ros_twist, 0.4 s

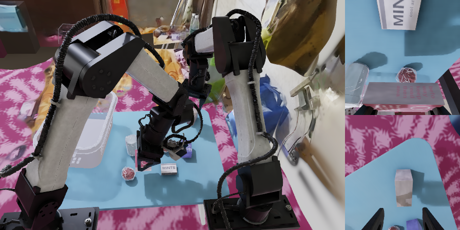R 443 -167 79, -2 0 -100, -47 -88 1, 51. L 207 29 72, -6 38 -92, -100 -3 5, 63. Camera -249 0 666, 73 -9 -67, -9 -100 4

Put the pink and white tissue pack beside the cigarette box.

right_twist: {linear: {x: 0.000, y: 0.000, z: 0.000}, angular: {x: 0.00, y: 0.00, z: 0.00}}
right_gripper: {position: 0.053}
left_twist: {linear: {x: -0.005, y: 0.007, z: -0.009}, angular: {x: 0.02, y: 0.02, z: 0.00}}
left_gripper: {position: 0.061}
